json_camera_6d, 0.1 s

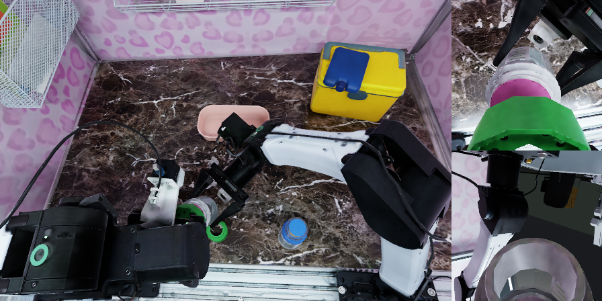R -47 127 559, -70 70 -10, 70 67 -25, 66. L -75 132 462, 27 5 96, 96 4 -27, 68. Camera 699, -8 -46 -88
{"right": {"position": [-0.047, 0.127, 0.559], "rotation": [0.108, 0.245, 0.963, 0.703, 0.666, -0.248], "gripper": 0.066}, "left": {"position": [-0.075, 0.132, 0.462], "rotation": [0.049, -0.998, 0.035, 0.962, 0.038, -0.270], "gripper": 0.068}}

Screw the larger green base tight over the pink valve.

{"right": {"position": [-0.047, 0.127, 0.559], "rotation": [0.109, 0.244, 0.964, 0.704, 0.666, -0.248], "gripper": 0.024}, "left": {"position": [-0.077, 0.133, 0.464], "rotation": [-0.169, -0.980, 0.105, 0.949, -0.191, -0.250], "gripper": 0.027}}
